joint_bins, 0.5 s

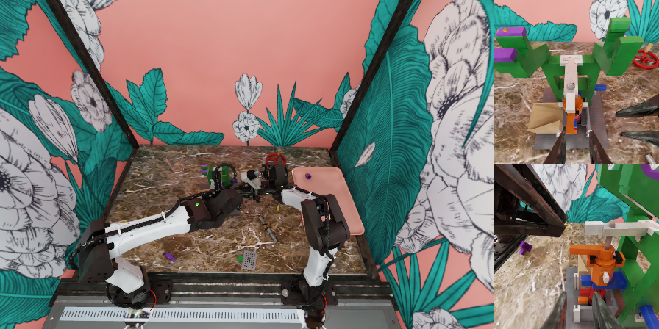R joints 18 106 60 12 -73 -33, 339 -28 166, -6 99 -16, 100 6 -1, 25. L joints -59 90 72 -35 -49 -45, 307 39 212, 85 5 -53, 6 -100 0, 24. Camera -122 -60 910, 63 -1 -78, 1 -100 2

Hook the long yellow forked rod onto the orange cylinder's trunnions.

128 128 128 128 128 128 69 127 127 127 129 127 127 68
